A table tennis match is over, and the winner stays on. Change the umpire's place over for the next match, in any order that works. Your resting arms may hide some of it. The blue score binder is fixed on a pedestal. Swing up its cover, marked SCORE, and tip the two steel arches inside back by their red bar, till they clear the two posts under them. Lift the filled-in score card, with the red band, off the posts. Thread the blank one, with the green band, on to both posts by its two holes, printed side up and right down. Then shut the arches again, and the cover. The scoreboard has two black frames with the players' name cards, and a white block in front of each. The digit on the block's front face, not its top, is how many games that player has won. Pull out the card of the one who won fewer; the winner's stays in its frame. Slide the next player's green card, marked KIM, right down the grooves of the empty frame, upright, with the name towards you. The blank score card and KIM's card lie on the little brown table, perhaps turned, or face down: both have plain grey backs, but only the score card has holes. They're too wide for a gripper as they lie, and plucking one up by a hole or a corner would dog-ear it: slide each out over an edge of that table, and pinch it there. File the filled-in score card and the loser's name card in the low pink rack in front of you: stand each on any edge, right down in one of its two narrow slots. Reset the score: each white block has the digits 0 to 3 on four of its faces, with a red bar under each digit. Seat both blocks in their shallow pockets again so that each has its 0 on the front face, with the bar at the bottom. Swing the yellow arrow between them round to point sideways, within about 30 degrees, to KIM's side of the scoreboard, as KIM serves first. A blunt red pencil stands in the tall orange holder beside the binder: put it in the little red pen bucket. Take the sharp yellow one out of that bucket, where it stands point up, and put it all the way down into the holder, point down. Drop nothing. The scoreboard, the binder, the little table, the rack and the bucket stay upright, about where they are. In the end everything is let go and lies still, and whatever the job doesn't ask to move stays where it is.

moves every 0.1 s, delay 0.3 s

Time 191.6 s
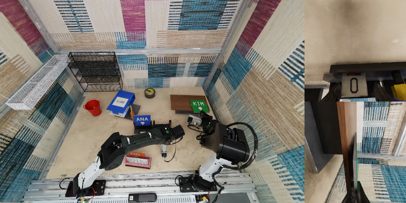C550 R586671371505510599500401510004 L515687333495586551400497496054

R485471490495494507497 L477446439516505503500
R471457490496490511497 L474447442517504501500
R452446492499484515497 L467447448516502497500
R439441496501480518497 L461446452515501493500
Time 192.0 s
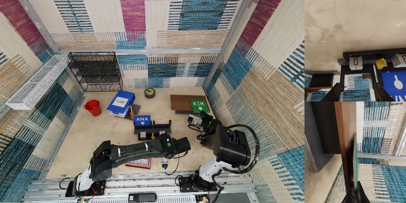C550 R585668370504513599502401513004 L514671313500579561400496504054

R431445497502476518497 L451446463507494485500
R429448496503474518497 L446445472499487478500
R430446490506473517497 L451449496486475470500
R431440486510472516497 L458454514475467465500
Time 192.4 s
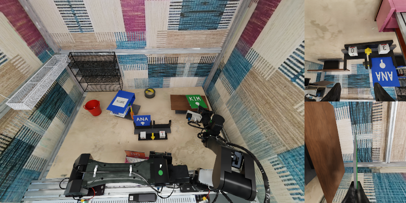C550 R569649368486508599512401510004 L505657294508571570401502510054

R432441474512472515497 L469466525468463465500
R433443464514471515497 L479470527464463465500
R438458457515471513497 L491475526463464466496
R444475454515472511497 L498478526462465466500
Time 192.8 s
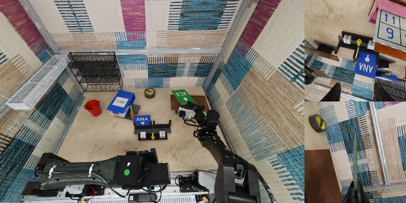C550 R550638366462501593524403511004 L493641296514576563406530485054

R459493463510478508497 L500473528463466464500
R472497472508484505497 L501471530463466464500
R486492484507492504497 L502467531463466462500
R494489490506496503497 L502463531464466461500
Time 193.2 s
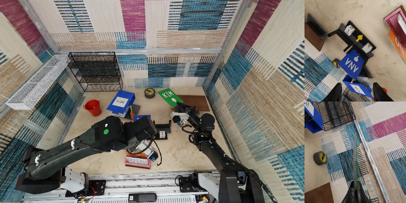C550 R529631354436486576533406511004 L486629313524587542443548433050

R499484496506499502497 L505466530463466461500
R502481500506501502497 L508469529462465461500
R501484501505501501497 L515478529460466462500
R501484501505501501497 L521484529458466463500
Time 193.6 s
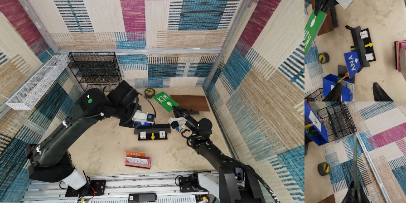C550 R526631351432482571535407510004 L482617328544585530494536407050

R501484501505501501497 L525489528456468464500
R501485501505501501496 L529490530455468465500
R501485501505501501497 L527494532453469466500
R501485501504501501497 L526497535451470467500
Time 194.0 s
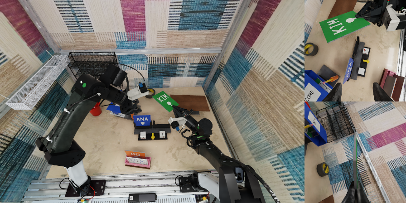C550 R526631351432481571535407509004 L484613340561576521538495408050

R501485501504501501497 L520493535451473466500
R501485501505501501496 L516490535451476466500
R501485501504501501497 L509490536451479467500
R501485501504501501496 L505489538452481468500
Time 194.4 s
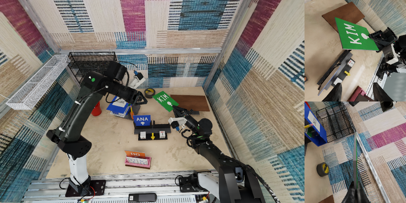C550 R526631351432481571535407509004 L488615348573566514557450434050

R502485501504501501497 L509496534460487473500
R501486500504501501496 L516502529468491478500
R501486500504501501497 L529507518482496485500
R501486500504501501497 L537509511492499491500
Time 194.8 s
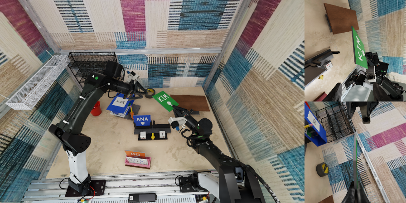C550 R526630351432481571535407509004 L488615359587549509550415484050

R501486501504501501496 L539506506498502494500
R501486500504501501496 L536505504501502496500
R501487500504501501497 L528507507502501497500
R501489500503501501497 L523506508503500498500
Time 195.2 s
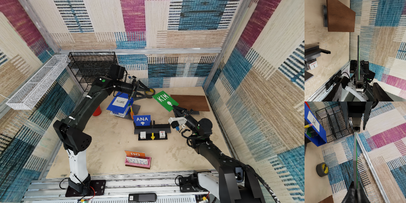C550 R526630351432481571535407509004 L495619363591540505540409508050

R501489500503501501497 L515504508503500498500
R501489500503501501497 L509503509503500498500
R501489500503501501497 L505498507504501498500
R501489500503501501497 L503493504505501497500
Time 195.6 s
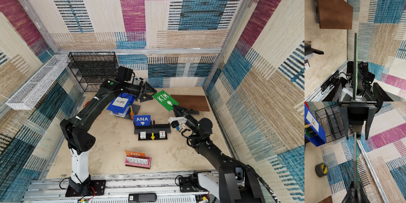C550 R526630351432481571535407508004 L502621362592539503539408509050

R501490500503501501497 L503493504505501498500
R501493499 L503494504505501498500
R501495499 L504494503505501498500
R500496498 L504494503504501498500
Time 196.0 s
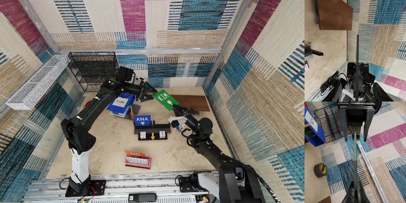C550 R526629351432480571536407507004 L502621363592539504539408509050

R500496498 L503494503505501498500
R500496499 L503494504505501498500
R500496498 L503494504504501498500
R500496498 L503494504504501498500
R500496498 L503494503505501498500
R500496498 L504494503504502498500
R500496499 L504495503504502498500
R500497499 L504495503504501498500
R500498499 L504497503504501498500
L504498503503501498500
L503498504503501498500
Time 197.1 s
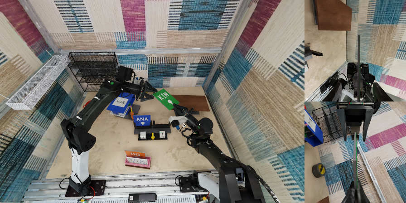C550 R527627351433479571536407506004 L502620363592539504538408508050

L503498503503501498500
L503499503503501498500
L503498503503502498500
L503498503504502498500
L504497502504502498500
L504497502504502498500
L504497502504502498500
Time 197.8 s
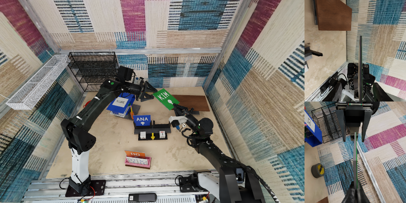C550 R527627351433478571536407505004 L502620363592539504538408508050

L504497503504502498500
L504497502504502498500
L503497502504502498500
L503497503504501498460
L503497503503501498460
L503498502503502498468
L503499502503501499489
L502500501
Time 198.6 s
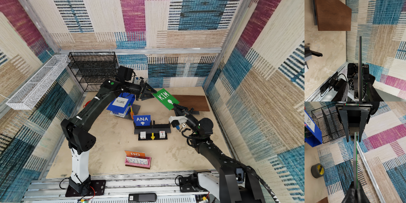C550 R527627351433478571536407505004 L502620363592538505538408508021

L502500501
L501500502
R501499500501501499537 L501501502
R501499500501501499537 L502501501
R501500500500501500525 L502500501
R500504502 L502500501
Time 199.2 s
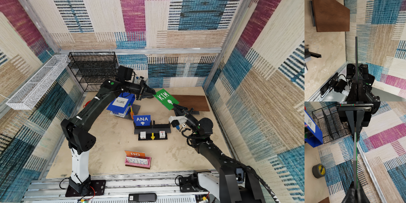C550 R527627351433478571537407506009 L503619364593537505537407506004

R500507503
R499508503497500499500
R507512491496498499500
R515516480496497499500
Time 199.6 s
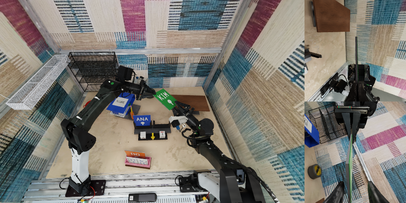C550 R527625350434475571537407502039 L503619364592538505537407506004

R528532479490501500500
R536548485483504502500
R543568504473509505500 L503504499512505502497
R548582518466514509500 L505508497523509506497
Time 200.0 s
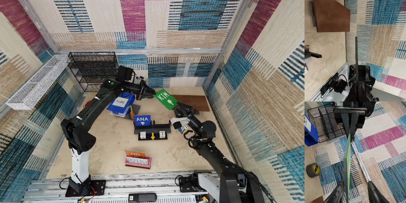C550 R531625347435474571536407499039 L503619364592538505537407506004

R545583521465514509500 L505511488537515510497
R542581519466514509500 L504512478546519514497
R531558514475510507500 L503516474550523516497
R521541511481506505500 L501519473552526517497
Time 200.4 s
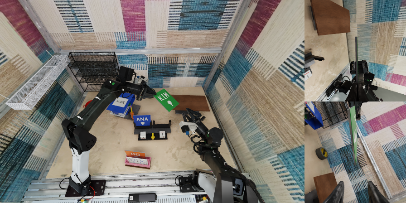C550 R546639348447485583540409509039 L504621363592539505540408493004

R509527506487502504500 L498512472553528516497
R504519503491500503500 L495507471554530516497
R500516501492499503500 L493504469553533515497
R497516500492498503500 L492503469552535515497
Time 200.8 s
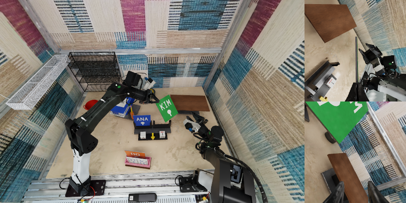C550 R556652352457500590547415522039 L508632357585553503544432441004

R497515499493498503500 L491503470547534514497
R498515500493498503500 L490504472542533513497
R499515500493499503500 L490505488530524510497
R498515499493498503500 L489506504521515507497
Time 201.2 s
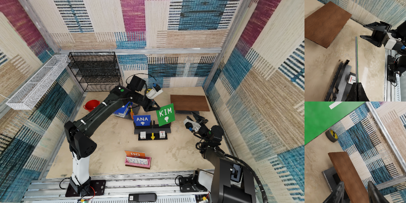C550 R556653352457500590547415523039 L509636349578563502524474407004

R498515500493498503500 L491504511512508503497
R498515500493499503500 L493503515506504501497
R498515499493498503500 L495503512
R499515499493499503500 L496501506
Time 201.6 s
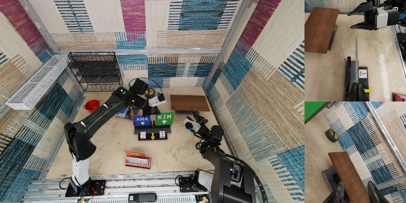C550 R556653352457500590547415523039 L508639346573568502504499400004

R499515499493499503500 L497500499
R498515499493498503500 L497498497499500500497
R498515499493498503500 L497497497
R498515499493498503500 L497497497
